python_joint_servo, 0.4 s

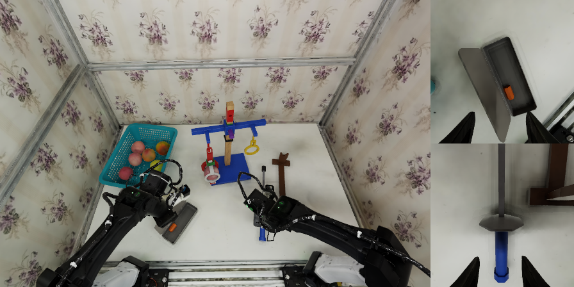R joints 48 74 47 -52 14 56, 187 -157 79, 31 -4 -95, -14 -99 0, 45. L joints -22 64 52 -61 6 33, 200 201 133, 22 -20 -95, -82 -56 -7, 57. Camera -113 27 923, 63 0 -78, -2 -100 -1
right.servo_j([0.829, 1.298, 0.812, -0.913, 0.247, 0.970])
right.gripper.move(0.045)
left.servo_j([-0.391, 1.116, 0.909, -1.072, 0.104, 0.568])
left.gripper.move(0.057)

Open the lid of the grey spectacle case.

right.gripper.move(0.046)
left.servo_j([-0.666, 1.271, 0.950, -1.145, -0.150, 0.829])
left.gripper.move(0.056)
